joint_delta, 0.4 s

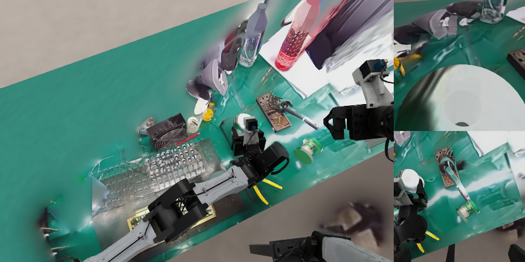R joints -13 76 97 -83 -6 -12, 273 -356 321, 49 0 -87, 0 -100 0, 95. L joints -64 162 128 -7 -60 -37, 407 -190 29, 95 4 -32, 5 -100 0, 59. Camera 56 9 817, 41 -4 -91, -11 -99 0

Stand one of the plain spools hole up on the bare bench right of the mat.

R500500500500500500501 L503505490495505499536
